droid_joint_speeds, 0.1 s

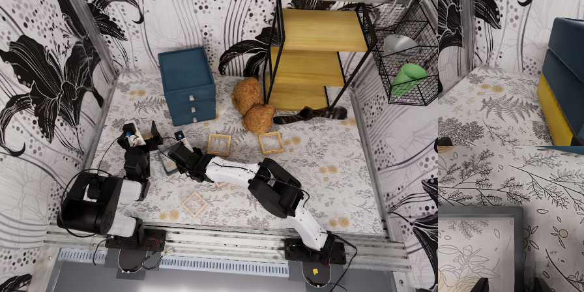R joints 62 132 94 -13 21 25, 319 172 28, 59 35 -73, 51 -86 -1, 33. L joints -6 86 12 70 -19 -9, 363 327 150, 97 22 -6, 23 -97 11, 92. Camera -87 18 922, 45 3 -89, 6 -100 0

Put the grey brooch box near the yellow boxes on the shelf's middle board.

[0.00, 0.00, 0.00, 0.00, 0.00, 0.00, 0.63, 0.00, 0.00, 0.00, 0.00, 0.00, 0.00, 0.00]
